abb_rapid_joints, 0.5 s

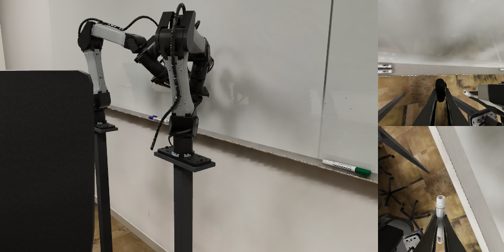R joints 34 69 50 -54 -17 -28, 179 -135 118, 8 40 -91, 91 -41 -10, 13. L joints -68 81 66 -39 -31 -65, 215 10 192, 66 -26 -70, -1 -94 35, 18. Camera -624 -1083 330, 63 75 -22, 77 -64 0
T_ROB_R: MoveAbsJ [33.5,68.8,50.0,-53.8,-16.8,-28.4], vmax, fine, tool0;
T_ROB_R: g_MoveTo 12.7;
T_ROB_L: MoveAbsJ [-68.1,81.4,65.6,-38.9,-31.3,-65.2], vmax, fine, tool0;
T_ROB_L: g_MoveTo 17.5;

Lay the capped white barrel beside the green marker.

T_ROB_R: MoveAbsJ [22.3,58.7,42.4,-57.2,-30.2,-31.3], vmax, fine, tool0;
T_ROB_R: g_MoveTo 0.0;
T_ROB_L: MoveAbsJ [-74.5,92.7,68.4,-27.1,-41.1,-79.6], vmax, fine, tool0;
T_ROB_L: g_MoveTo 0.0;
